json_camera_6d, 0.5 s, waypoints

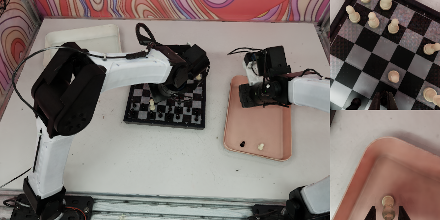R 252 -42 802, -8 3 100, 98 -17 8, 25. L -5 -61 819, -17 6 98, 93 -32 18, 7. Camera 708, -1 -53 -85
{"right": {"position": [0.252, -0.042, 0.802], "rotation": [-0.167, -0.986, 0.016, 0.983, -0.165, 0.083], "gripper": 0.025}, "left": {"position": [-0.005, -0.061, 0.819], "rotation": [-0.330, -0.944, 0.005, 0.929, -0.324, 0.181], "gripper": 0.007}}

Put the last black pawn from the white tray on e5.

{"right": {"position": [0.254, -0.039, 0.811], "rotation": [-0.167, -0.985, 0.035, 0.983, -0.164, 0.086], "gripper": 0.026}, "left": {"position": [-0.006, -0.061, 0.819], "rotation": [-0.331, -0.944, 0.006, 0.929, -0.325, 0.178], "gripper": 0.000}}
